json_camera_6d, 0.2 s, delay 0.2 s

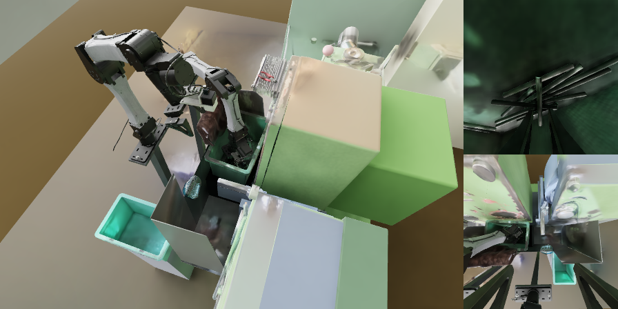R -106 -99 767, 45 60 66, -32 80 -51, 92. L -9 4 1381, -17 42 89, -84 41 -36, 24. Camera 1200, -1 -53 -85
{"right": {"position": [-0.106, -0.099, 0.767], "rotation": [0.837, -0.020, -0.546, -0.317, 0.797, -0.515], "gripper": 0.092}, "left": {"position": [-0.009, 0.004, 1.381], "rotation": [0.512, 0.810, -0.287, -0.842, 0.405, -0.356], "gripper": 0.024}}

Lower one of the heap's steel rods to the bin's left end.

{"right": {"position": [-0.106, -0.100, 0.767], "rotation": [0.837, -0.020, -0.546, -0.317, 0.797, -0.515], "gripper": 0.092}, "left": {"position": [-0.009, 0.004, 1.381], "rotation": [0.512, 0.810, -0.287, -0.842, 0.405, -0.356], "gripper": 0.000}}
